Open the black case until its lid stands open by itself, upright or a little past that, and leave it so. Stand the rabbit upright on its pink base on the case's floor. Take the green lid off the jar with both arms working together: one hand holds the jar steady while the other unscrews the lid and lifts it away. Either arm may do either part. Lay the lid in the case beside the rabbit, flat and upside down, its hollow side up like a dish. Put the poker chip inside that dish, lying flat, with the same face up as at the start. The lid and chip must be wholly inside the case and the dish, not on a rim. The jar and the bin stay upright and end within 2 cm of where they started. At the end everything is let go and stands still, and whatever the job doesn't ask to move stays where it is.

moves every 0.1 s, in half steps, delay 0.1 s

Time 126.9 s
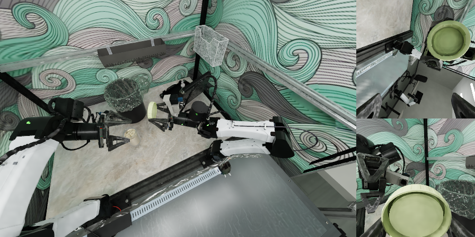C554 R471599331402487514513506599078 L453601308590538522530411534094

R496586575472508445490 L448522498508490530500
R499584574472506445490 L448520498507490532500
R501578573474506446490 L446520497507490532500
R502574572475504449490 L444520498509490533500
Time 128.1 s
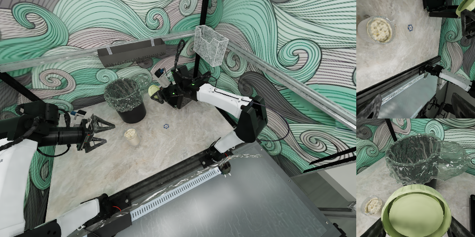C554 R467614375416546528538515591078 L429609310561567542560426530094

R512568565477504454490 L443518513514488531500
R517574563475506453490 L441522513514486531500
R521576560475506453490 L442520515514486531500
R529584557475508453490 L443520513514486531500
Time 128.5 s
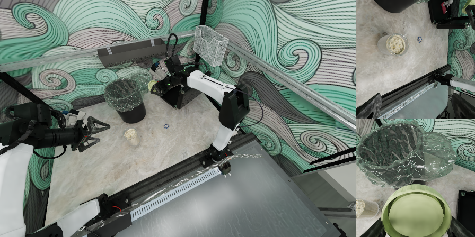C554 R465618390425561527544514589078 L422612312549572550568433529094

R535588553474510451490 L444518516514486531500
R544594549474510451490 L442518515514484531500
R551598548474512451490 L440516514514484533500
R558602542473512453490 L440514516515484534500
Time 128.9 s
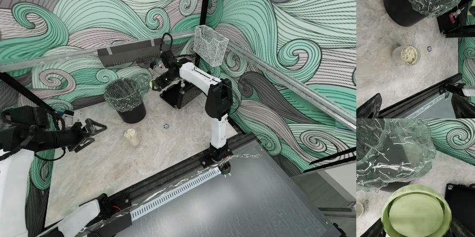C554 R466625403439574528551511585078 L415615314536575556575441530094

R564604538474512455490 L440512516515484534500
R566604533475510458490 L438514515515484534500
R570602530475510460490 L437512517515484534500
R571600528476508462490 L434510518517484534500
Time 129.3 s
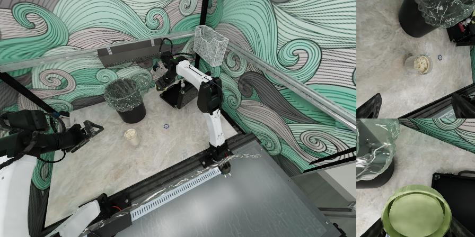C554 R472635413454584527559507580078 L408618315522576561581451532094

R572600526477508465490 L436508519517484534500
R572602520474508466490 L434506518517484534500
R572602516476508467490 L449500514514488526500
R574602512475508469490 L464494512511492518500
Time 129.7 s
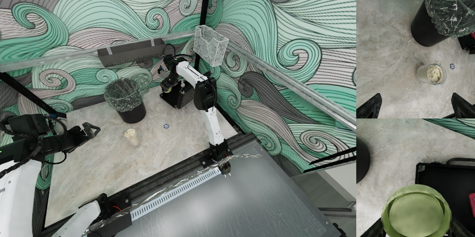C554 R479646421466591525565503576078 L401621317508575566585460534094

R575602508475508469490 L476490509510494511500
R570602506475506473490 L484492506507496508500
R564600501478506477490 L486494502506496505500
R557594491477504478490 L488496501505496504500
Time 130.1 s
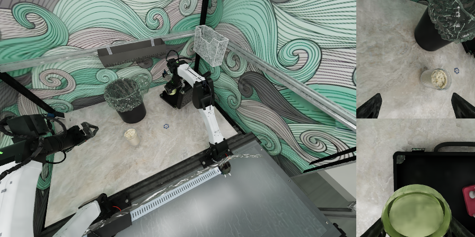C554 R488657427476595522569500572078 L399621318504573568586463534094

R548586487479502479490 L490496502505496504500
R535574481481500484490 L495498502
R528572478482498487490
R525568474483498490490
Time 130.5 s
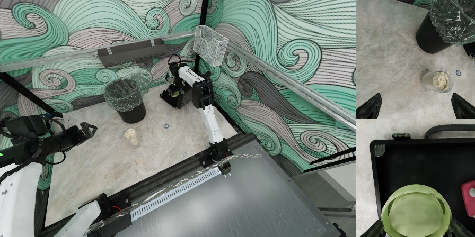C554 R492664429482596520571499570078 L397620318502572570587465535094

R523566473483498490490
R523564473483498490490
R522558475484498491490
R522558475484498491490
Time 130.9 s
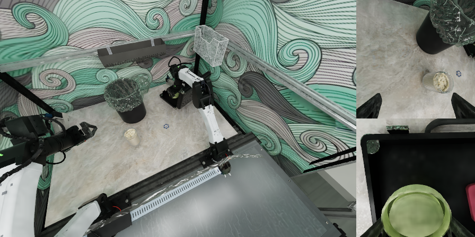C554 R492668429482596520571499570078 L397620318501572570587465535094

R524560472483498490490
R524560472483498490490
R524556472483498490490
R522554471483498490490
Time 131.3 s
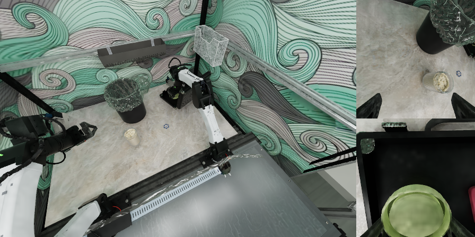C554 R492670430483596520571498570078 L397620318501572570587465535094

R522550471483498490490
R523550469482498492490
R524550467480498491490
R525548465480498491490
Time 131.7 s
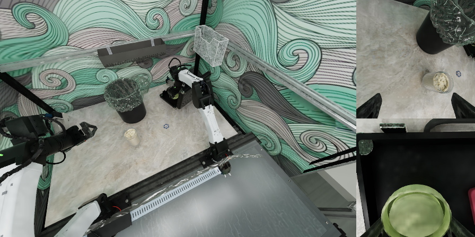C554 R493671430483596521571498571078 L397620318501572570587464535094

R521540470482500492490
R514528474485500493490
R507514481491500496490
R503504488
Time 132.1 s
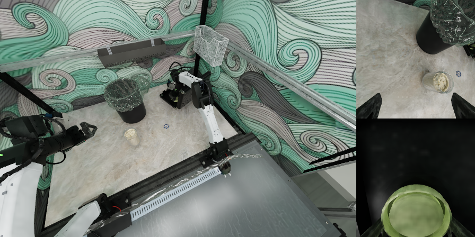C554 R495677427486598514571500571078 L397620318501572570587464535094

R500498496
R498496499
R497494501
R497496503
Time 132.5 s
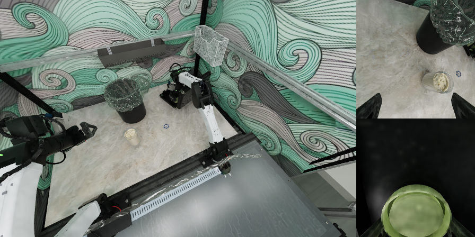C554 R496678426487598512571501571078 L397620318501572570587464535094

R497494503
R497494503
R497494503
R497494503
R497494503
R498496504
R498496504502500501514
R498496504502500501513
R497496503502500501512
R499496502
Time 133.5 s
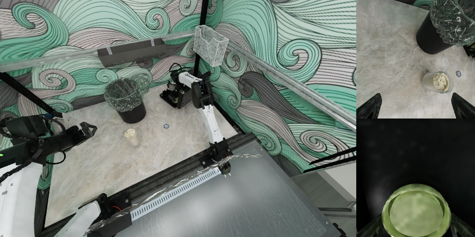C554 R496678426487598512571501571089 L397620318501572570587464535094

R498496504
R498496504
R499494502
R499494502
R497464501
R496436500
R477404483
R464396459499502497500
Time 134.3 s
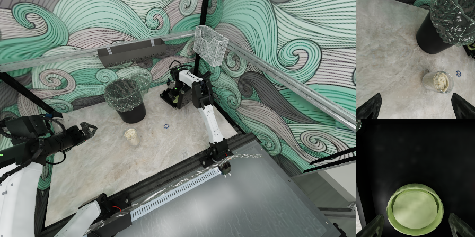C554 R495671428486598515571500571089 L397620318501572570587464535094

R449408424494502493500
R441414403492502490500
R445416391493506490500
R454406395499510493500
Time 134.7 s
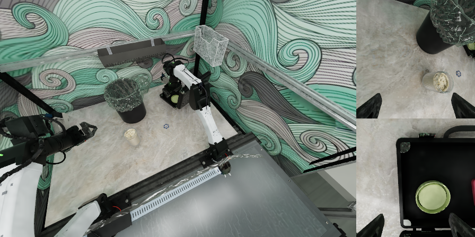C554 R484657420485598516569499572089 L397620318501572570587464535094

R465406394504512495491
R470400394510514498491
R486420397509514500495
R500446401508512502500
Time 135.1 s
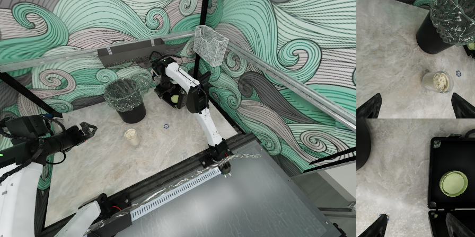C554 R475644403487598517569497572081 L397620318501572570587464535094

R510474412505512503500
R511502428506512505490
R509518438507510508490
R508530440507508508494
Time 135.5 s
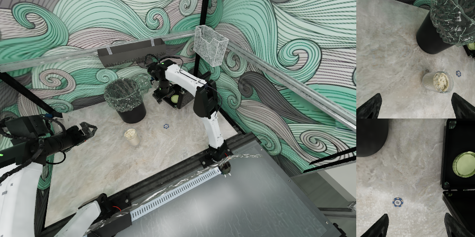C554 R476641387488598517571496571075 L397620318501572570587464535094

R502538444508506510500
R497542448509504513500
R497546450509504513500
R496546452509504513490
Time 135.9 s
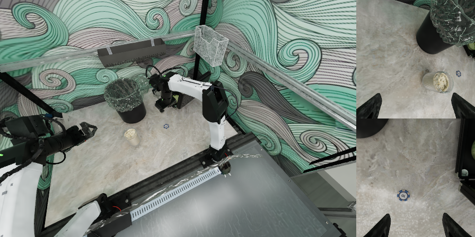C554 R479650375488598516571497571072 L397620318501572570587464535094

R495544458509504513490
R496538465509504513495
R496528476508504510500
R492514488508504510500
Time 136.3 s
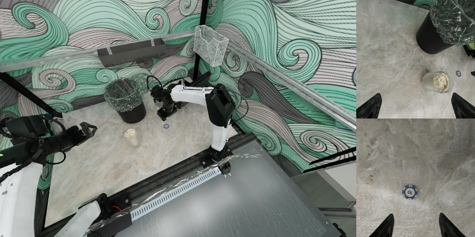C554 R480659366485598516570499571063 L397620318501572570587464535094

R494512493507504508500
R499514493507504508500
R504516491506504505500
R504514491505502504500
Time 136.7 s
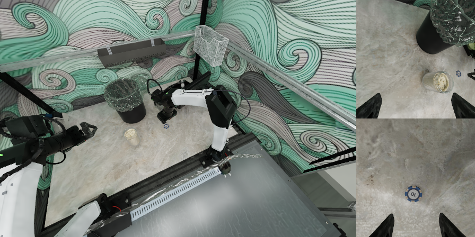C554 R480663364483597517571500571063 L397620318501572570587464535094

R502510492505502504500
R503510493505502504500
R504510491505502504500
R504510491505502504500
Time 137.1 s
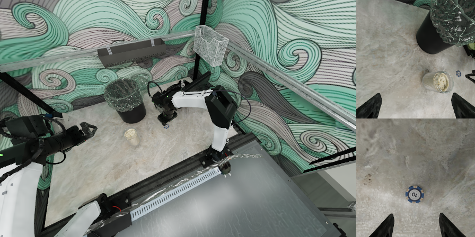C554 R480666363482597517570500571062 L397620318501572570587464535094

R503504495505502504500
R502500496505504504500
R502496496505504503500
R503496497
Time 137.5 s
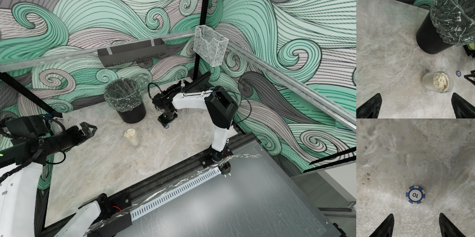C554 R480667362482597518570500571062 L397620318501572570587464535094

R506496496
R507496499
R507496499
R502496501
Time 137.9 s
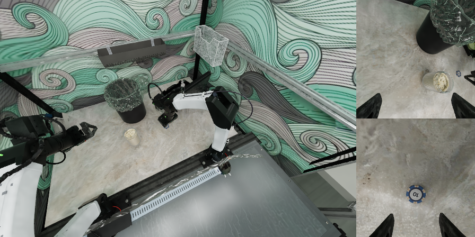C554 R480667362481596519571500570062 L397620318501572570587464535094

R502500501
hold
hold
hold
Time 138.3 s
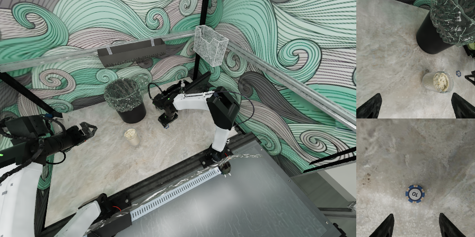C554 R480666362481596520572499570062 L397620318501572570587464535094

hold
R495530502
R490560507
R490566507
R490568507
R491560505
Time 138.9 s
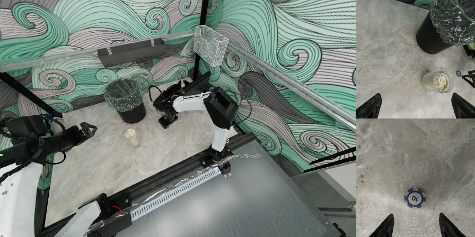C554 R480672362481596520572499570062 L397620318501572570587464535094

R491548505
R494542504
R497534503
R497532501
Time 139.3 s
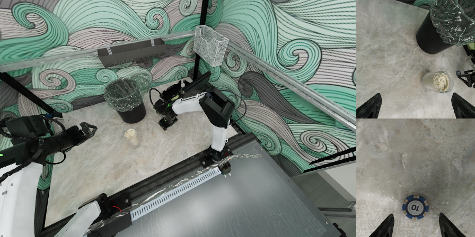C554 R479677363480596521572500570062 L397620318501572570587464535094

R500528500
R501530498495500496500
R503528497495500496495
R503526497495500496495
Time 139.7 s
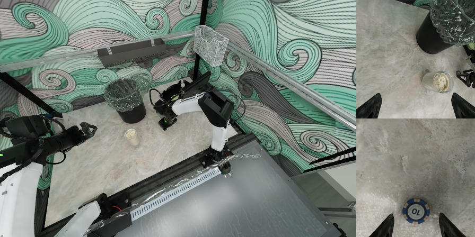C554 R479678363479595522572500570062 L397620318501572570587464535094

R503524497495500496492
R503522497495500496492
R503520497495498496492
R503512499497500497492
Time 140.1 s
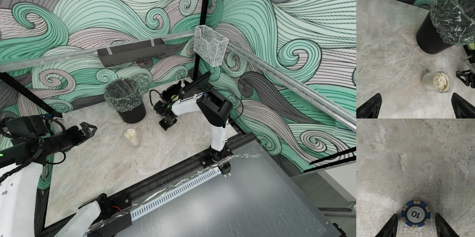C554 R479680363480596521571500570051 L397620318501572570587464535094

R503510497497500497492
R503510497497500497492
R506510496497500497492
R506510496495498496492
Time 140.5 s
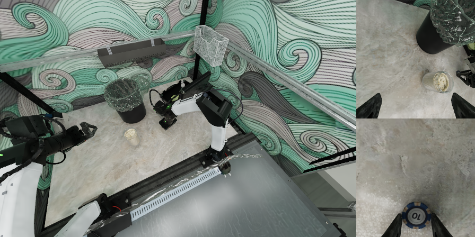C554 R478680364479595521572500570040 L397620318501572570587464535094

R507510494495498496492
R507510494495498496495
R507510494497498497495
R507506494498498495506
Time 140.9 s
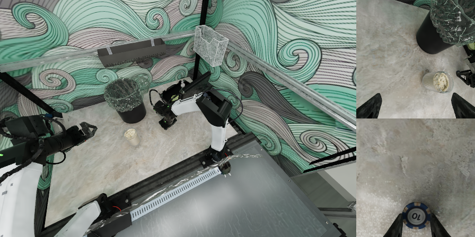C554 R478680364479595521572500570038 L397620318501572570587464535094

R507500494
R505474504495500496500
R504448515495502496500
R499440541494506499500
R494438570497510503500
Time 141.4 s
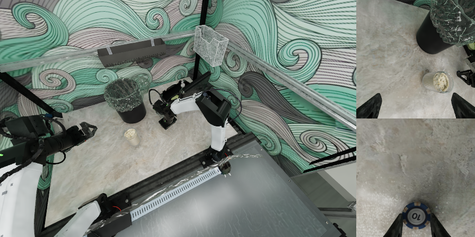C554 R478678364482596519572500569038 L397620318501572570587464535094

R492446584496512505500
R494460585495510502500
R492462580495508502500
R489462581495506502500
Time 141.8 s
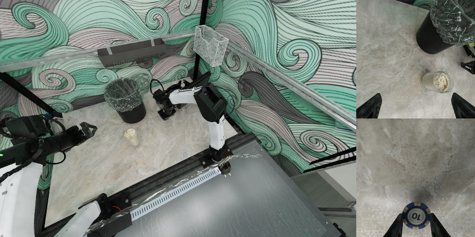C554 R477673378482597519578502562038 L397620318501572570587464535094

R485460581497506503500
R482460582497506503500
R483460580497506503500
R492460580498502499500
